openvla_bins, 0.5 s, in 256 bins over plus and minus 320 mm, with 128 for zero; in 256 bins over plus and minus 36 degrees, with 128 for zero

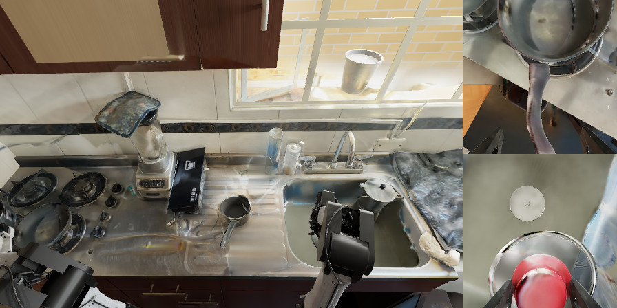R 364 315 911, 39 53 75, 33 68 -65, 54. L -621 326 709, -26 33 91, 89 -28 36, 74. Camera 1043, -3 -70 -71

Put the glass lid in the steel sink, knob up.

133 152 143 128 141 140 36 128 128 128 128 128 128 201
